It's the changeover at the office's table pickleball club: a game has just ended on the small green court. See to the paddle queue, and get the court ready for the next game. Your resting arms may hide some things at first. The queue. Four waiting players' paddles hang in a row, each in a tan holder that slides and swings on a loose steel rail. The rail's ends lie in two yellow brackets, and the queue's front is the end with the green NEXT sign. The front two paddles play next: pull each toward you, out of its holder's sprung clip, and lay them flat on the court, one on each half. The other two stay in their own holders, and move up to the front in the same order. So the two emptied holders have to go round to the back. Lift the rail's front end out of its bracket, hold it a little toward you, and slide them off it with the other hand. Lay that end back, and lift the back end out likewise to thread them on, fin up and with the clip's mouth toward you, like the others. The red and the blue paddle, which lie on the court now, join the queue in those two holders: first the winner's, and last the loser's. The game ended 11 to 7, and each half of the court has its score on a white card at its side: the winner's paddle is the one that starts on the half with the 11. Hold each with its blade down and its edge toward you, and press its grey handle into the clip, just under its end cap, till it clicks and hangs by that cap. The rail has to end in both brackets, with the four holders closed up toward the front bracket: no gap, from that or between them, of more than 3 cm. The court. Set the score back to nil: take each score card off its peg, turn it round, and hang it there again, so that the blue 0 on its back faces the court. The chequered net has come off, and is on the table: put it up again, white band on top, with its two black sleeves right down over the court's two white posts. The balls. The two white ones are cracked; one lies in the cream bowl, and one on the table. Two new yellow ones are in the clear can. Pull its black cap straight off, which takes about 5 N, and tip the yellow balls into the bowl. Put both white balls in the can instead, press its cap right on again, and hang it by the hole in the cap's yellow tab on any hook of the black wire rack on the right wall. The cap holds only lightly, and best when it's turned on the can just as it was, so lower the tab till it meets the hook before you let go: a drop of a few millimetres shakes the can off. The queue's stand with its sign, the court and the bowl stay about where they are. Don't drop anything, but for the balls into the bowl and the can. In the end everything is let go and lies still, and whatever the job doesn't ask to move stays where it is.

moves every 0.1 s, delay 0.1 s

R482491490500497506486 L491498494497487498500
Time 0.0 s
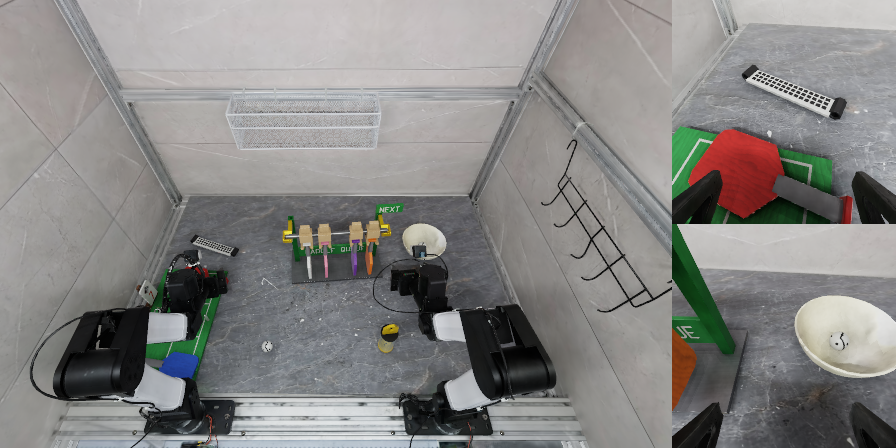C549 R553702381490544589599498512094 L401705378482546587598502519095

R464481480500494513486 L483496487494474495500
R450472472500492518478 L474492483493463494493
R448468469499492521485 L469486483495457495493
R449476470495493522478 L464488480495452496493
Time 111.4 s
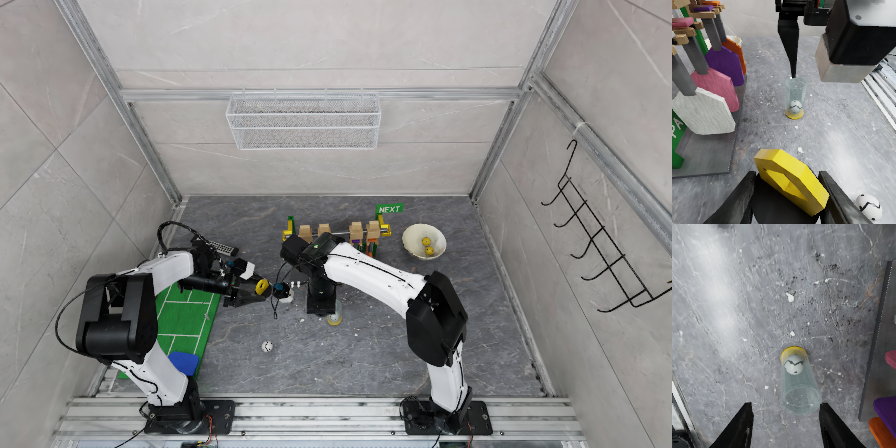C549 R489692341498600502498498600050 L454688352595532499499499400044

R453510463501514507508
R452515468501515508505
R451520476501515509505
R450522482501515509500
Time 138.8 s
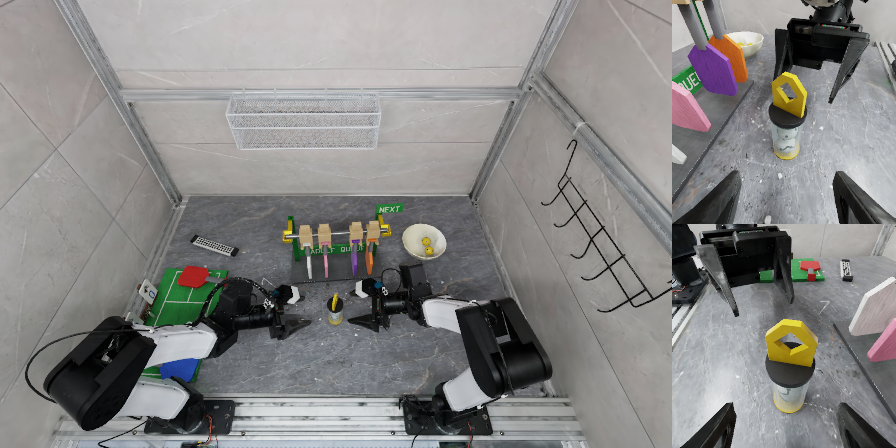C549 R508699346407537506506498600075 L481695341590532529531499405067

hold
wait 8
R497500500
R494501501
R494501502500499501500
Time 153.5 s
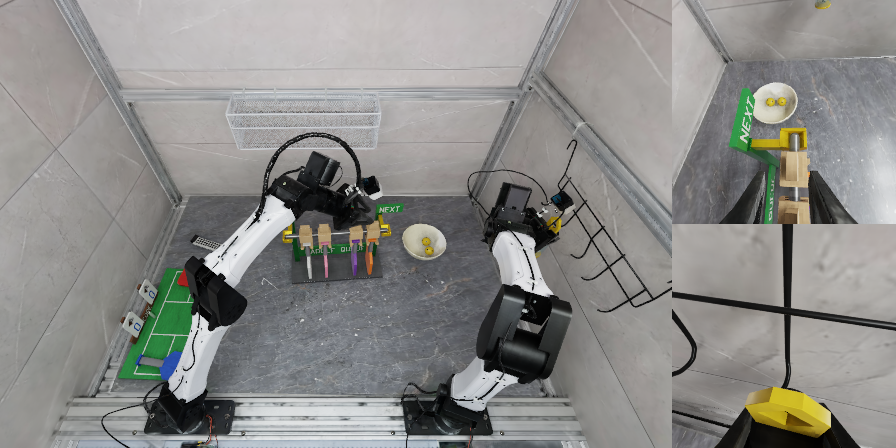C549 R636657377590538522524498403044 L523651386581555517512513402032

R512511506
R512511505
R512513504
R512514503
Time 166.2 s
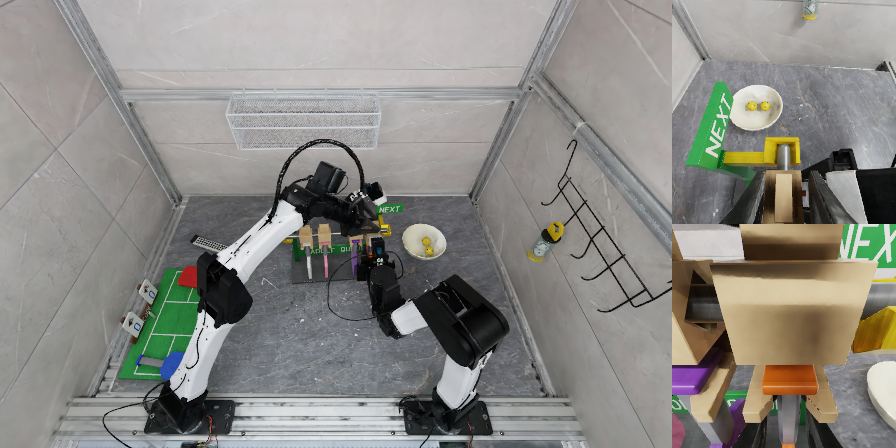C549 R523687388490513599599498511020 L528660385585552507509498400022

R500500500500500500488 L499497500501500500488
R500501499500500500489 L501499498500500500491
R500501499500500500489 L501499498500500500491
L500499498500500500491
R501501493
R501501486
R502500477
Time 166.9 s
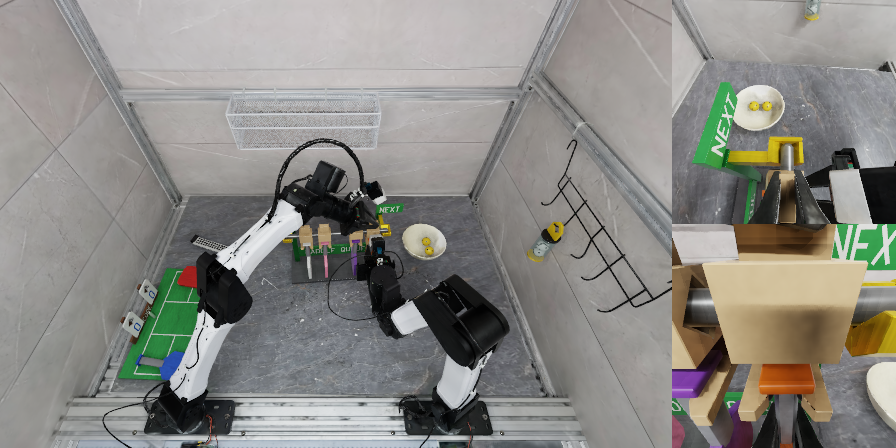C549 R524687388490513599599498511012 L528660386585552507510498400010

R503500471
R505498453
R506496439
R497494435500497494490
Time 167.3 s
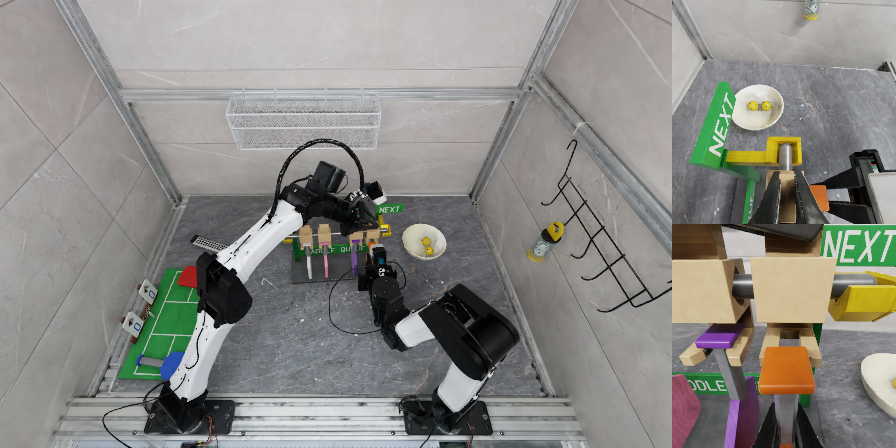C549 R524687381488513598599498512012 L528660386585552507509498400010

R489492442501494488490
R473495455503488477490 L489481498500500500521
R462503462504483466490 L477463496499499501521
R454507471508480459490 L463454485496494504525
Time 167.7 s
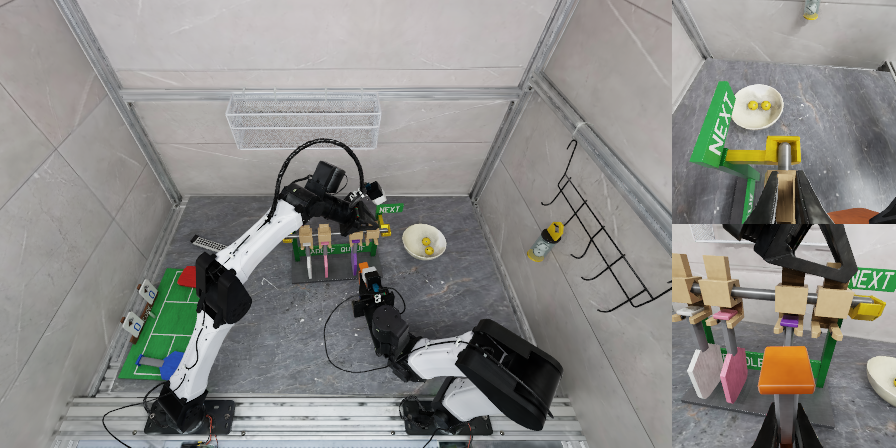C549 R515681360475510596596488526012 L527658385585552507510498401021

R450505477511477456490 L453458476492490507509
R444498484516475458490 L447486465484486513514
R439496487519472459490 L447497463481482516510
R437498488522470460490 L446512465480479517508
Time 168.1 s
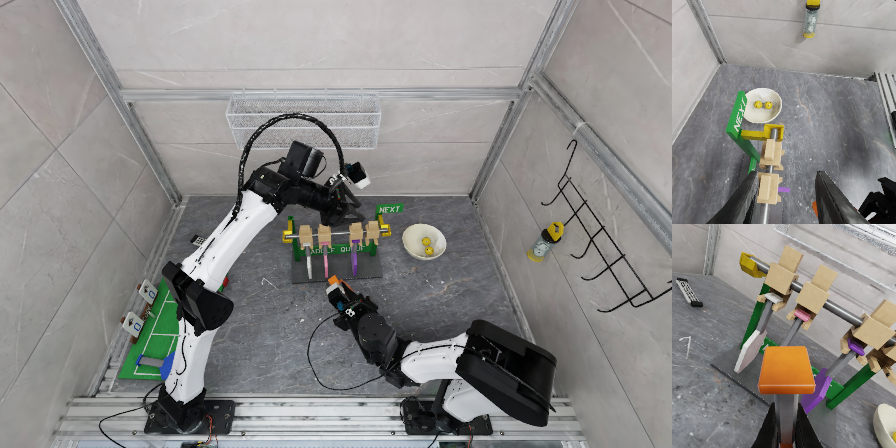C549 R502681353460512591579455541012 L516640379584552513516498401042

R436497488524469461490 L445521468481477517500
R434495487527468464490 L444532468481476517500
R432494485529467466490 L445534470483475516500
R433496484532467468490 L446536472485474515500
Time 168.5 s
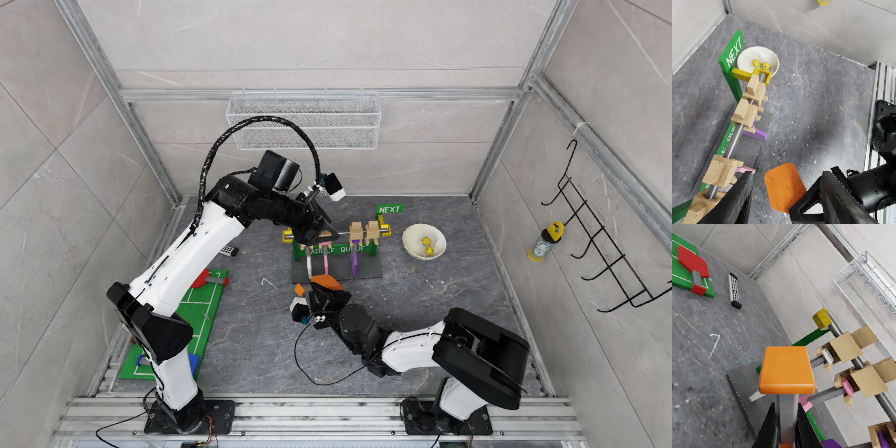C549 R481680352438512577538419544012 L497640364572566520538486409049

R434496483533467470490 L446538472486473514500
R434496483536467472490 L446540472488472513500
R435495483537466475490 L447539473489472513500
R455499484527475482490 L448537474490472512500
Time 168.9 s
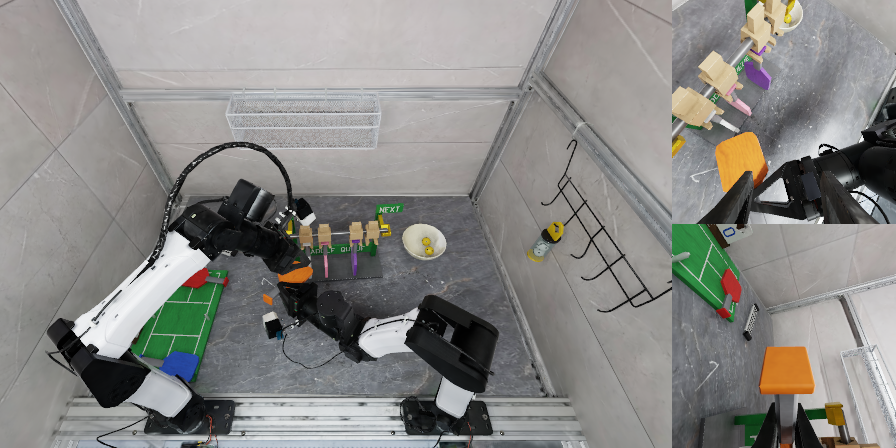C549 R460677350420511558503402521012 L479649351558577527561481423049

R476503486517484488490 L449536475491471512500
R492505489508492493490 L448538472491471512500
R496504493504495496490 L447539470491471513500
R497503496501497497490 L445539469491471513500
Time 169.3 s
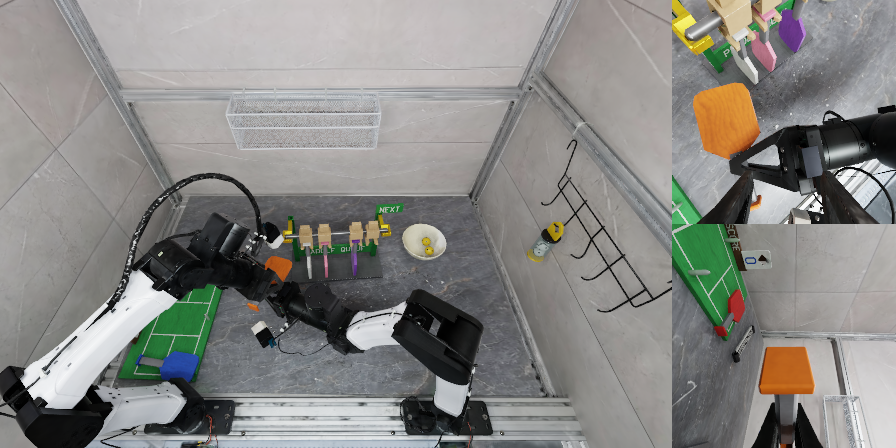C549 R452677348412511547490401503011 L463656341545582537580482442049

R497503497 L444539468491470513500
R498502498 L459531479492477512500
R498500499 L475522490493485510500
R499499499 L488516500494492509500
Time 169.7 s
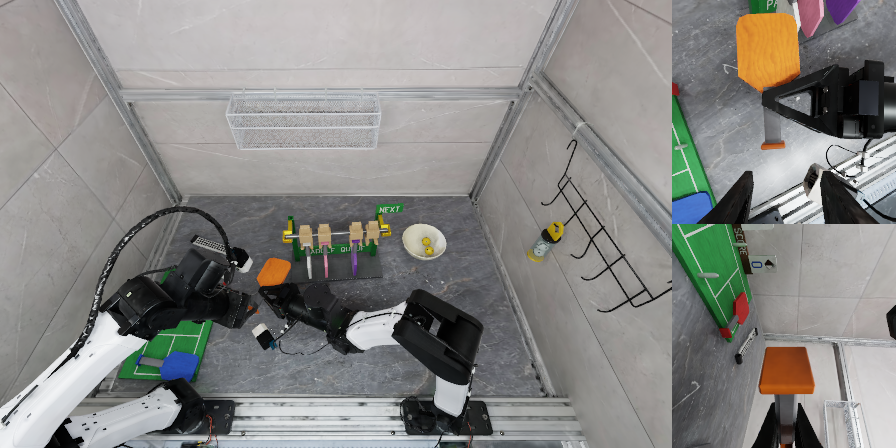C549 R452678347412513545487401502012 L450663331532584543591484463049

R499498499 L493516501494495508500
L494516500494497508500
L494516500494498508500
L495512499495499507500
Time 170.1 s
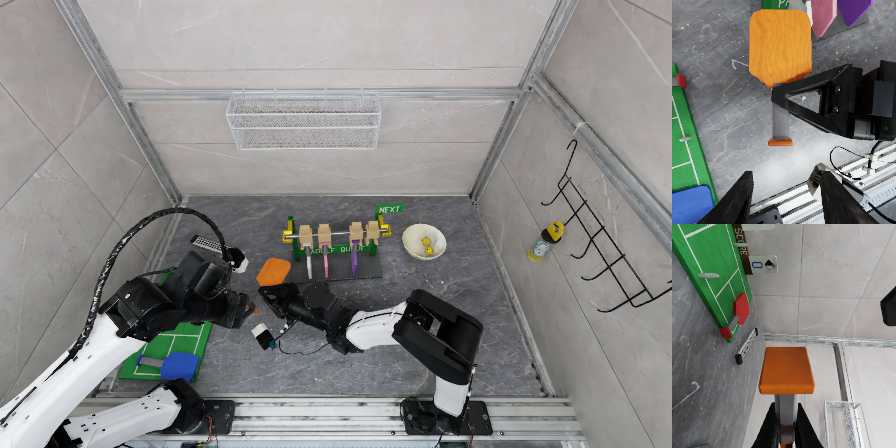C549 R452678347412513545487401502012 L448664332529586543593485467049

L496508499497499505500
L498504499498500503500
hold
hold
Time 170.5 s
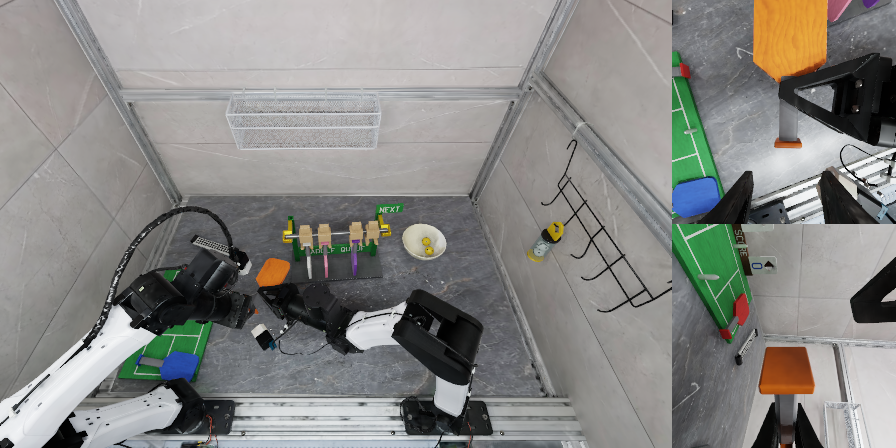C549 R451678347411513545487401502012 L447667332523589539594490469049

hold
hold
L501498501
L501498501
L501498501
L501498501
hold
hold
L501498501
L501498501
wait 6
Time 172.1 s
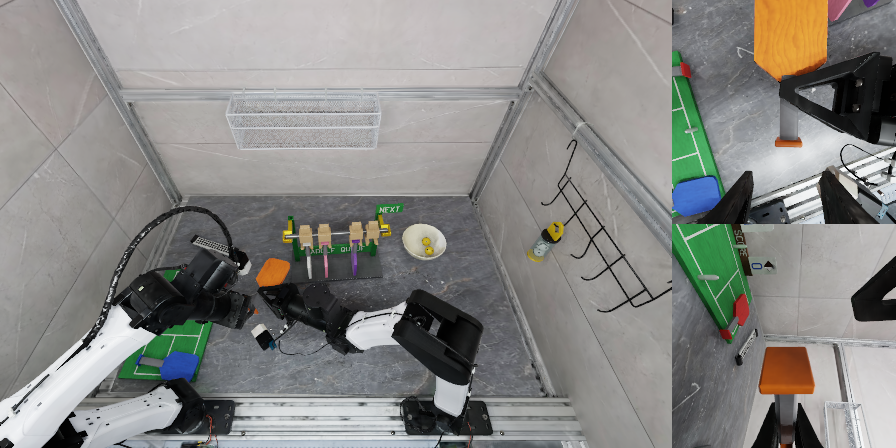C549 R451678347411513545487401502012 L447667332523589539594490469049

hold
L501503501
L502505502
L503506503
L504509504499501499500
L504512504
L503513504
L502515504
